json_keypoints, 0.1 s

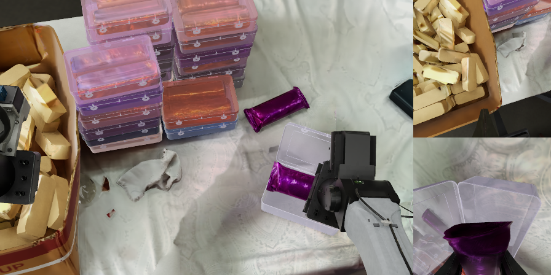R 264 -265 86, 48 -8 -87, -73 51 -45, 42. L 290 210 298, 43 -15 -89, -32 -95 0, 0. Camera -95 32 929, 52 -12 -84, -22 -98 0
{"right": {"points": [207.1, -254.5, 191.0, 287.1, -280.3, 99.9, 241.6, -248.8, 72.1]}, "left": {"points": [238.4, 227.8, 404.9, 286.7, 200.8, 297.9, 293.0, 219.8, 297.9]}}

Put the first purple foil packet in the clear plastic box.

{"right": {"points": [207.4, -259.0, 180.5, 284.7, -282.8, 87.5, 243.6, -254.4, 62.8]}, "left": {"points": [238.6, 227.8, 405.0, 286.7, 200.8, 297.9, 293.0, 219.8, 297.8]}}
